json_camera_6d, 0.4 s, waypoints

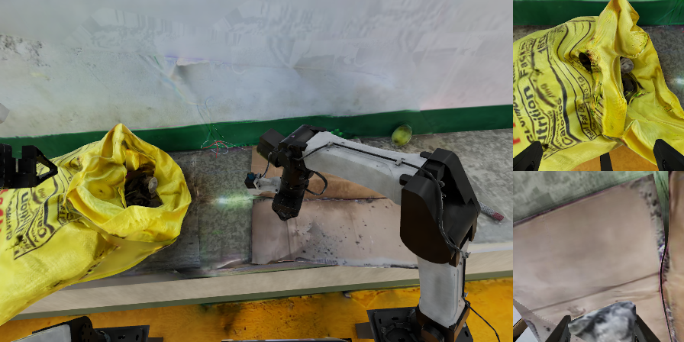R 79 103 684, -5 65 76, 33 -70 63, 49. L -413 2 453, -1 8 100, 100 -7 1, 95. Camera 692, -2 -54 -84
{"right": {"position": [0.079, 0.103, 0.684], "rotation": [-0.944, -0.281, 0.175, 0.327, -0.703, 0.632], "gripper": 0.049}, "left": {"position": [-0.413, 0.002, 0.453], "rotation": [-0.068, -0.995, 0.078, 0.998, -0.067, 0.012], "gripper": 0.095}}

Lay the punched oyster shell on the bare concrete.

{"right": {"position": [0.226, 0.052, 0.707], "rotation": [-0.820, -0.478, 0.315, 0.570, -0.627, 0.532], "gripper": 0.045}, "left": {"position": [-0.413, 0.002, 0.453], "rotation": [-0.068, -0.995, 0.078, 0.998, -0.067, 0.012], "gripper": 0.095}}
